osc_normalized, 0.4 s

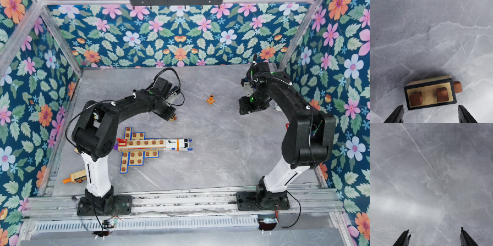R 350 -281 138, 18 5 -98, 23 -97 -1, 54. L 402 70 66, 38 -23 -90, -66 -75 -8, 54. Camera -148 10 877, 51 -2 -86, -3 -100 1

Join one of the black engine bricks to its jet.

[0.225, 0.169, -0.057, 0.000, -0.024, 0.194, -0.10, 0.017, 0.004, 0.033, 0.081, 0.029, -0.194, -0.11]
